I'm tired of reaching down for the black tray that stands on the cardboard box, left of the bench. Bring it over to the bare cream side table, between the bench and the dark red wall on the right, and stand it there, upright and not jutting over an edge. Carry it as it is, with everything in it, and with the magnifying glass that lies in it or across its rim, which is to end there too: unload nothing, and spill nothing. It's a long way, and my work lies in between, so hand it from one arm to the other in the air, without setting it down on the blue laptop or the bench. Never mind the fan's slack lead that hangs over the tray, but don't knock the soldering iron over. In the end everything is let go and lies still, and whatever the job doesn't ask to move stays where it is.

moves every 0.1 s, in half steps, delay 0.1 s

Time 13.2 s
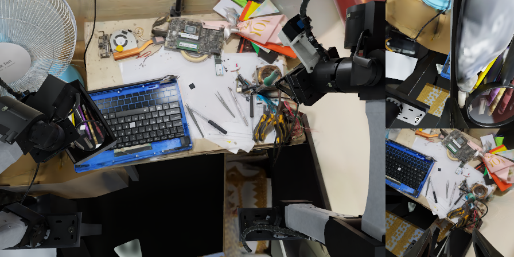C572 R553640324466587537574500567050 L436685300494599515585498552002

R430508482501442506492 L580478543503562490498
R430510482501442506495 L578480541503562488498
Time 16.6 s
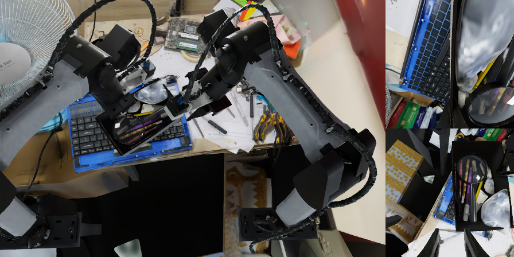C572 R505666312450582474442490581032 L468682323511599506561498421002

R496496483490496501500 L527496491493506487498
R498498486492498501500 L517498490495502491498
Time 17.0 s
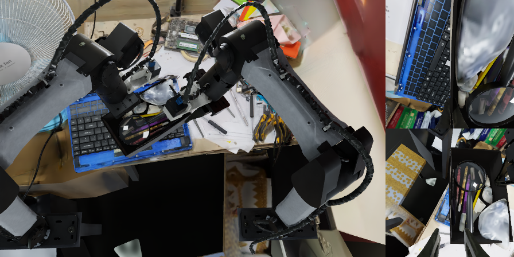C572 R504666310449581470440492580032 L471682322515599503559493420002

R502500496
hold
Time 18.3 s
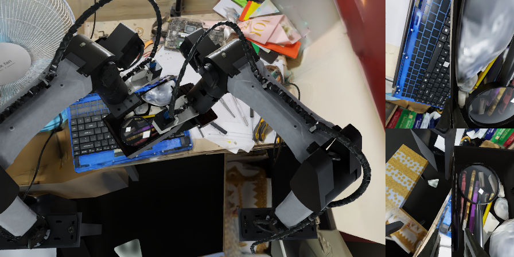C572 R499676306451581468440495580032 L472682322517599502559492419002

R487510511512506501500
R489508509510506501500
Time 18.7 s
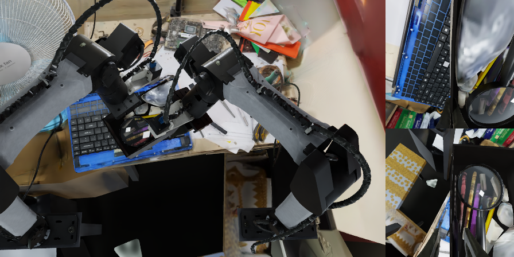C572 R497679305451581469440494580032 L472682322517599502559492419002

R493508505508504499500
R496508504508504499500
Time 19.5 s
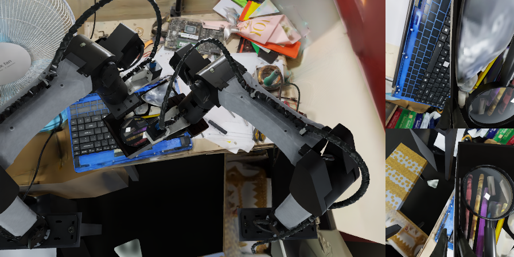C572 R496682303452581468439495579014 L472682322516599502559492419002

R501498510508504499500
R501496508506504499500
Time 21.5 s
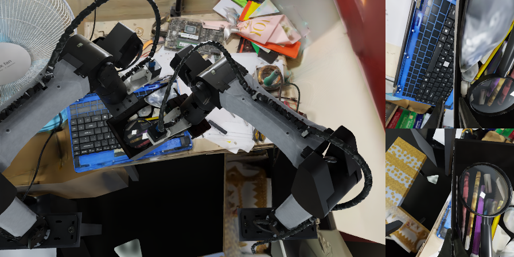C572 R498683303455584471440495580002 L472681322517598503559493419020

R490490503499500506499 L492468501
R490490503499500506499 L486450498
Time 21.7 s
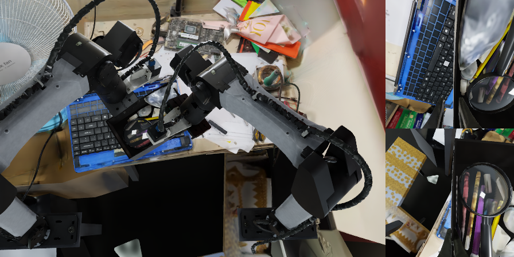C572 R497683303455584471440495580002 L472679322517598504559493419020

R494488503500504504499 L469442489500498500513
R500486504498508502499 L452444483504496498513
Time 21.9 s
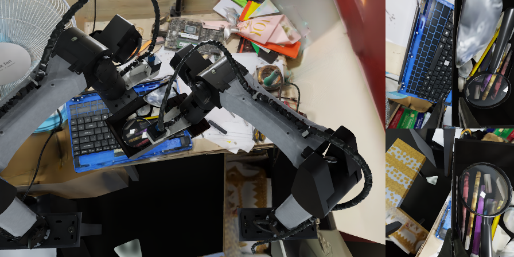C572 R497682304453584472441494580002 L472673322519598506559494419026

R509476511496516500499 L429454472509494495526
R514462518496522498499 L419458469513492489520
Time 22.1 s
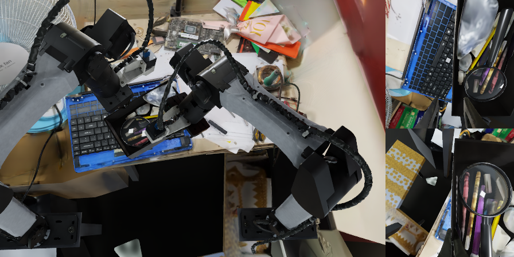C572 R496682304453583472443495582002 L467668321519598508561494421041

R523442529498532498499 L415468467517492488529
R530426536498538498499 L422476473518494484520
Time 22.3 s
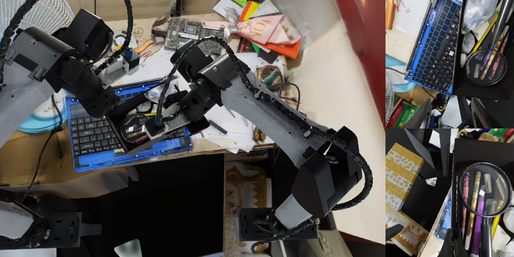C572 R497679306451583474448496585002 L459664318521597513564496423060

R538416538500544496499 L436482481518496484527
R540410539500546496499 L447484486518498484517
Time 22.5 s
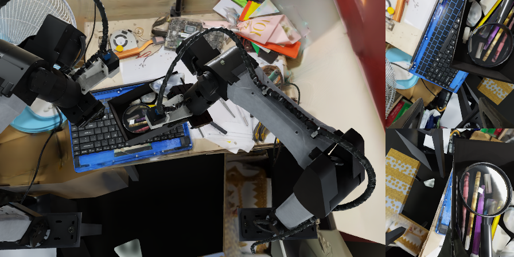C572 R498673310448583478457497590002 L452662315524595519567498425078

R535430528501538494499 L467490492515502488509
R539434530501540492499 L480494498511504491507
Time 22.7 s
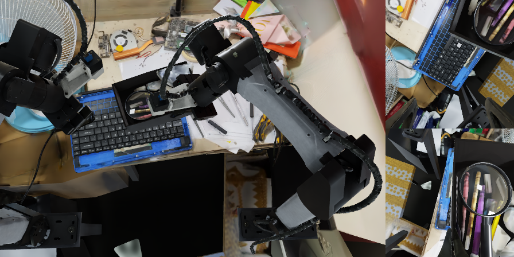C572 R499666313445582484467496594002 L447660314526594523568499427086

R542436535501542490499 L490498501509506493507
R539446532503538490499 L494504503505504494500
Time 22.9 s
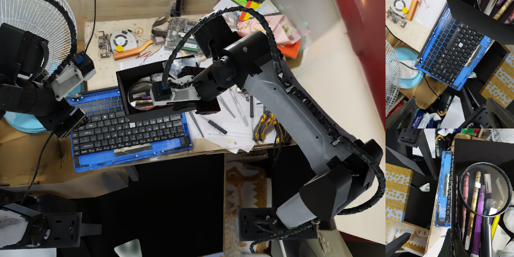C572 R501662315444582487475498597002 L446659313528593525568500427092

R544440537505540490499 L498506502503504494500
R548438537505544490499 L504504504503504494500
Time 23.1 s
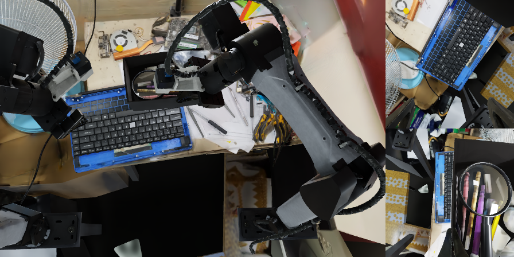C572 R502658317444582491482498598002 L445660313528593526568500427092

R543448531505536490499 L506506505502504496500
R548446537507542491499 L506506505
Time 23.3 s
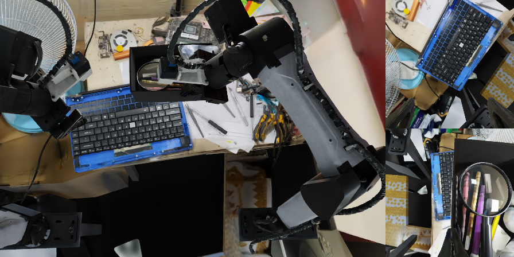C572 R504653320443582496490499600002 L445659313528592526568500426092

R554444538505546490499 L504506504
R566440541505552489499 L504504502
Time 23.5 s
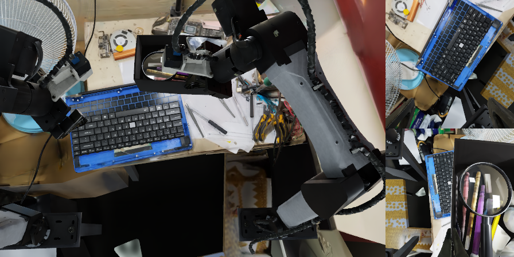C572 R506649322444583500499499600002 L445660313529592526567500426092

R575436548507556489499
R582446545507558489499
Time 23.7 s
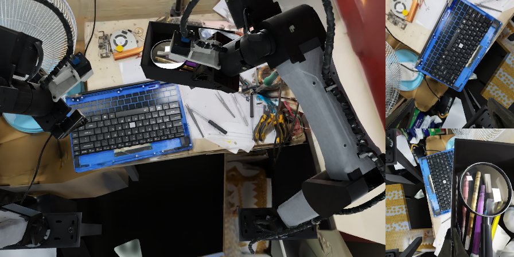C572 R511642326444582510514498599002 L446660313530592526567499425092

R586456542505558489499
R590464538505558489499
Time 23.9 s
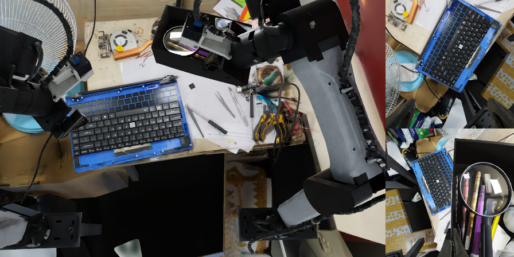C572 R516638328446583516527499596002 L446660314530592526566500425092

R597460537507558489499
R601460531509558489499
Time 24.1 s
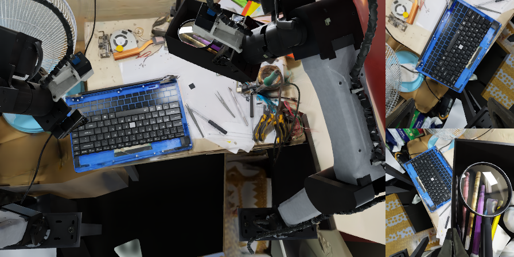C572 R522636331450584521539500592002 L446660314530592526566500425092

R606460528511558489499
R608468520511556489499
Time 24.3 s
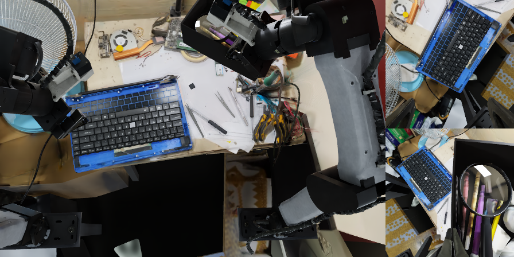C572 R526634333452584526548500588002 L446660314530592526566500425092

R611472516513554489499
R611480514513550489499
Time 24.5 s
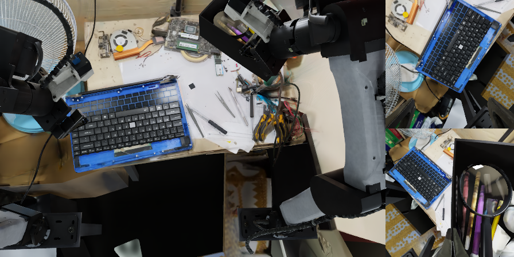C572 R535631334457584533561500579002 L446660314530592526566500425092

R611490512511548487499
R611502512509546487499
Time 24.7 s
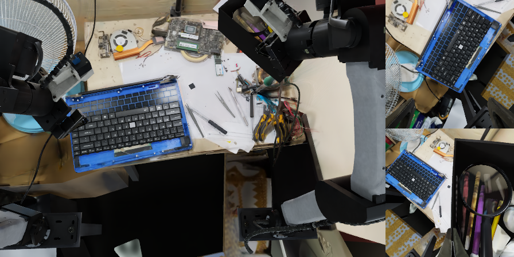C572 R542630333461584538570500572002 L446660314530592526566500425092

R609508512509546487499
R609512512509544487499
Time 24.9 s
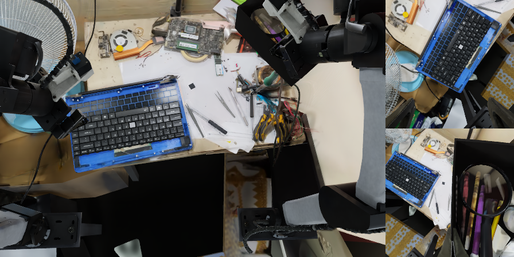C572 R548631333464584540575501566002 L446660314530592526566500425092

R609508514512542485499
R609508516514540485499
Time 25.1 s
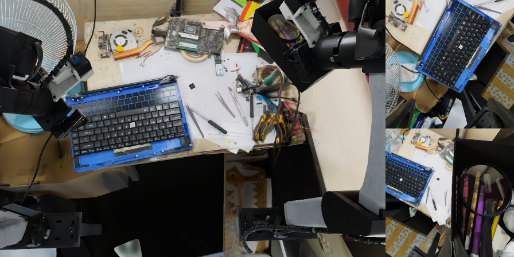C572 R557633332469585543583502556002 L446660314530592526566500425092

R611510518516540484499
R609516516516538484499
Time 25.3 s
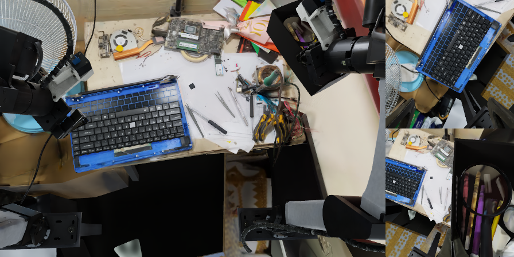C572 R564634332474585545588502548002 L446660314530592526566500425092

R609516516516536482499
R609520516516532482499
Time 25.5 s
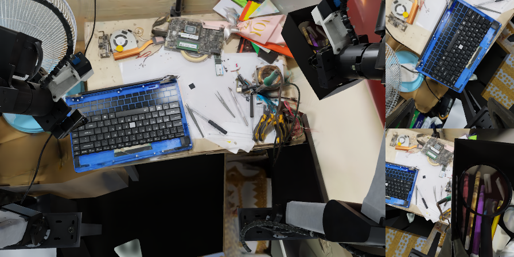C572 R570636331478585548592501540002 L446660314530592526566500425092

R607522516514530481499
R605530514514526479499
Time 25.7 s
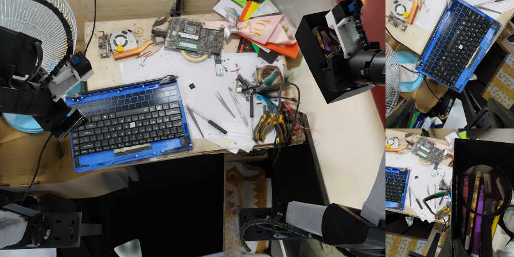C572 R577639331482585550595501532002 L446660314530592526566500425092

R599534513514520479499
R595538510514516479499
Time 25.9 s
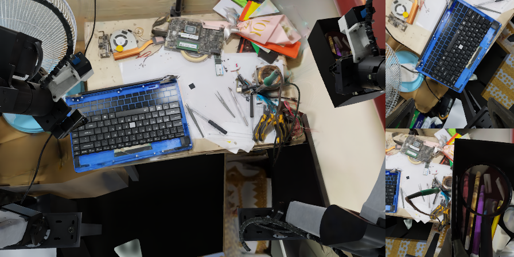C572 R584643330486585551597500526002 L446660314530592526566500425092

R592540508514514479499
R586544507514510479499
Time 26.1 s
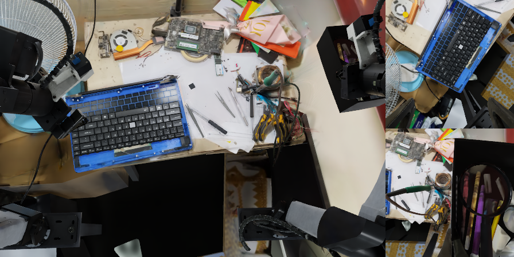C572 R590647330489585551598500521002 L446660314530592526566500425092

R582548507514508479499
R576552506514504479499
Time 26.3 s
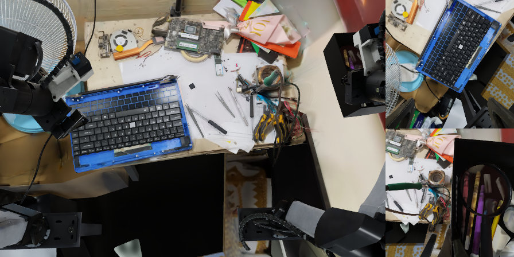C572 R595653329491585552598500518002 L446660314530592526566500425092

R574554506514500479499
R568558505515498477499
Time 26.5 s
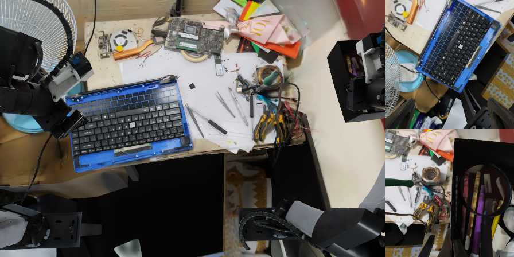C572 R599659328491585552599500516002 L446660314530592526566500425092

R564560503513496477499
R562562503513494477499
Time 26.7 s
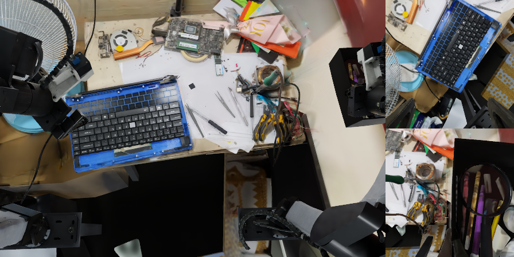C572 R602665327492585552599500516002 L446660314530592526566500425092

R562560503513494477499
R564562503513494477499
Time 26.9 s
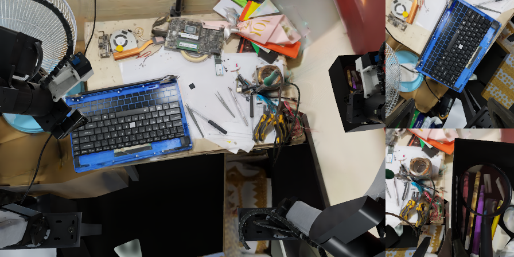C572 R605671326492584553599499516002 L446660314530592526566500425092

R564566503510494479499
R562572503508496479499
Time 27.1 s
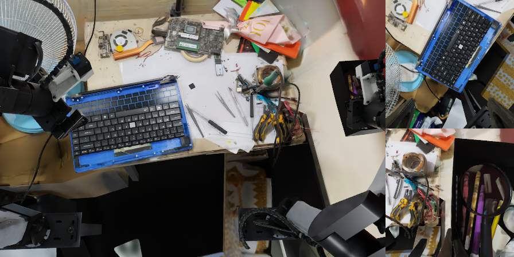C572 R608676324493584554599498517002 L446660314530592526566500425092

R562580503508496481499
R558584502506498481499
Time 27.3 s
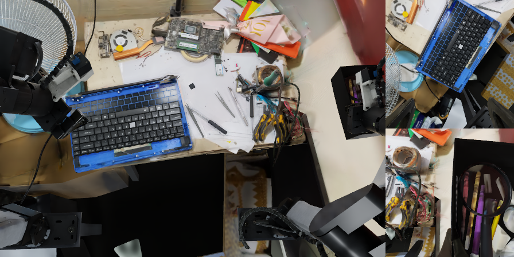C572 R611682324494583555599497517002 L446660314530592526566500425092

R556584504506498483499
R546580507506498483499
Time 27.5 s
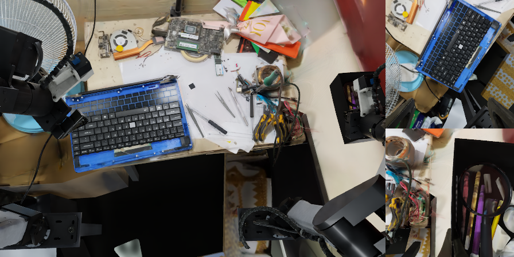C572 R614689323494584555599497516002 L446660314530592526566500425092

R535574508506498483499
R527560507506498485499
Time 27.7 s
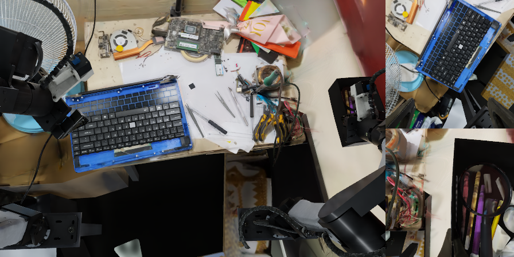C572 R615694323494584555599497516002 L446660314530592526566500425092

R522548504504498486499
R520540502504498486499
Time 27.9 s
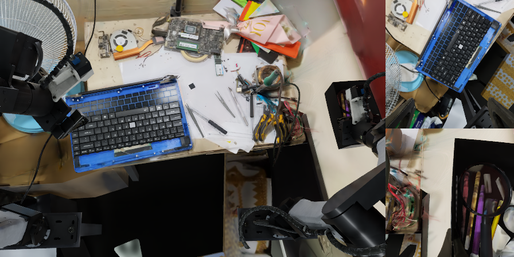C572 R615700323494583555599497517002 L446660314530592526566500425092

R516536500501498488499
R515536496499498490499
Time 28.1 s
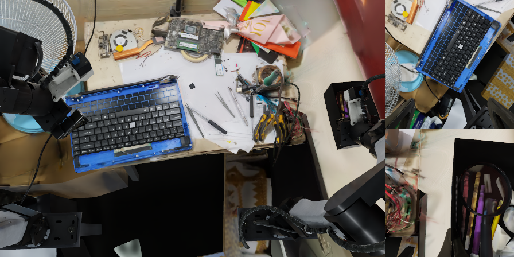C572 R615702323494583555598496517002 L446660314530592526566500425092

R513532495499500492499
R513530495499500492499
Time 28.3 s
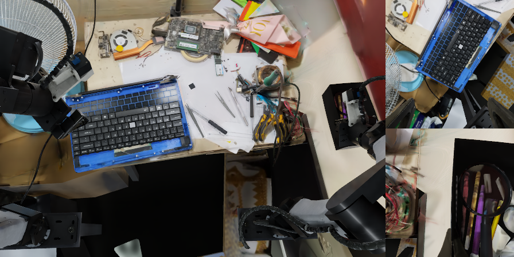C572 R615703323494583555598496517002 L446660314530592526566500425092

R509528493499500492499
R509528493499500492499
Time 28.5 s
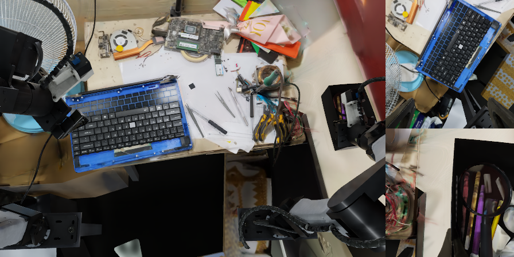C572 R615704323494583555598496517002 L446660314530592526566500425092

R507530491497500494499
R509526491497500494499
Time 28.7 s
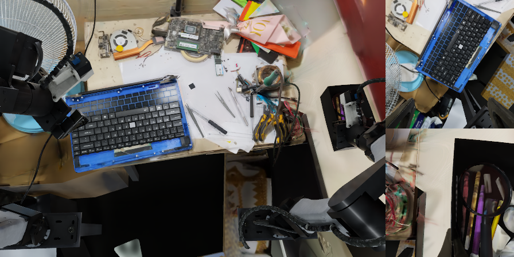C572 R615706323493583555598497517002 L446660314530592526566500425092

R509522493497500492499
R511518493499500492499
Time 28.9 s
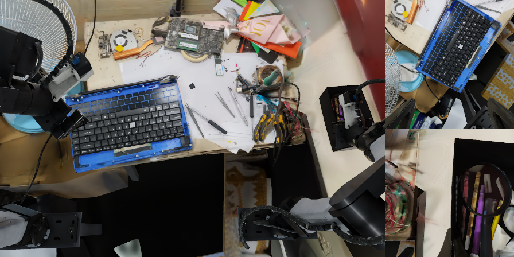C572 R615706323493584554598497517002 L446660314530592526566500425092

R511516493499500492499
R511514493499500492499
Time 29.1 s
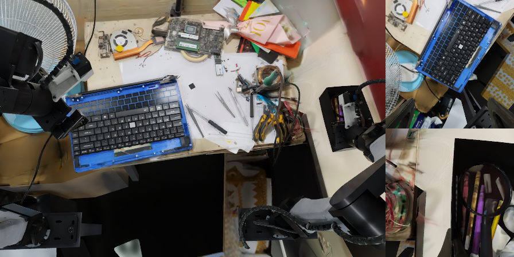C572 R615707323493583555598497517002 L446660314530592526566500425092

R509514493499500492499
R509514493497500492499
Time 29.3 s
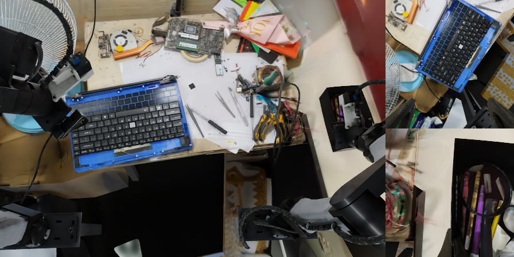C572 R615707323494583555598496518002 L446660314530592526566500425092

R507512493497500494499
R505510492496502496499
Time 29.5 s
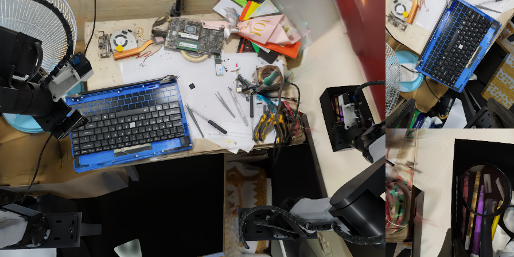C572 R616707323494583556598494518002 L446660314530592526566500425092

R505510492
R503508492
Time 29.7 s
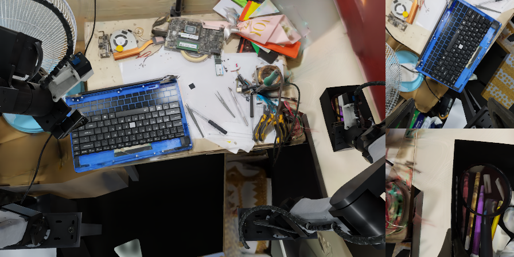C572 R616707323495583556598494518002 L446660314530592526566500425092

R503508492
R503508492
R503508492
R503508492
R503508492
R503508492
R503508492
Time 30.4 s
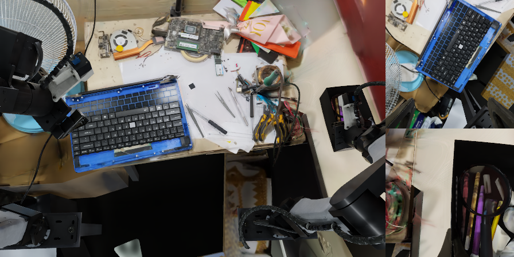C572 R616707323495583556598494518002 L446660314530592526566500425092

R503508492
R503504494496502500522
R502502498498500500522
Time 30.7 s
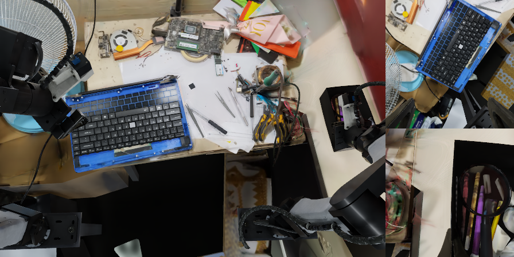C572 R616707323496583556598493518007 L446660314530592526566500425092

R499496494498500502516
R489496487495500506500
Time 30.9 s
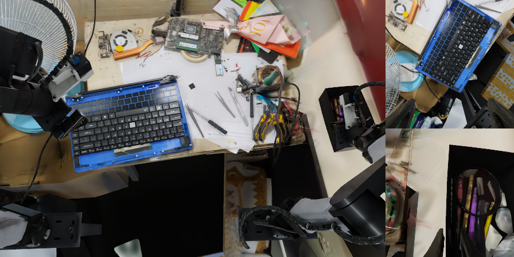C572 R618707324498582558598489519023 L446660314530592526566500425092

R487484474493502509500
R486470466493502509500
